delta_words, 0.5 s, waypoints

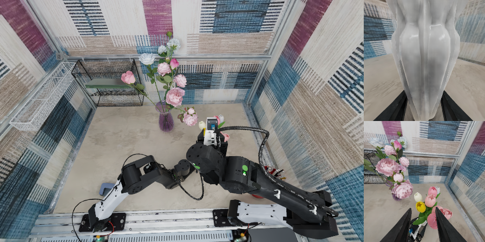R 100 478 324, 8 22 97, 100 -7 -6, 43. L 124 795 396, 72 5 70, 70 0 -72, 54. Camera 857, 0 79 62, 100 1 0

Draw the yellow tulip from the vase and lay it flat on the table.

R right 0 cw 1 tipleft 1 close 1 L left 9 down 2 away 10 ccw 25 tipleft 1 close 7
